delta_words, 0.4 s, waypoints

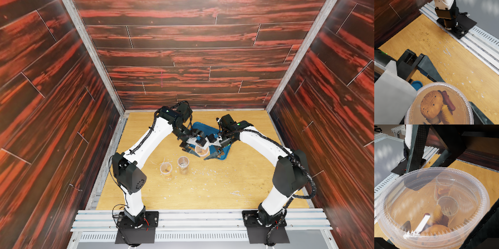R 69 657 362, -86 40 -32, -38 -10 92, 65. L 60 606 351, 70 65 -30, -57 27 -77, 65. Camera 881, -1 77 64, 100 1 0

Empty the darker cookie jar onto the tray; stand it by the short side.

R right 1 up 5 tipaway 2 cw 1 close 14 L down 1 ccw 2 close 40
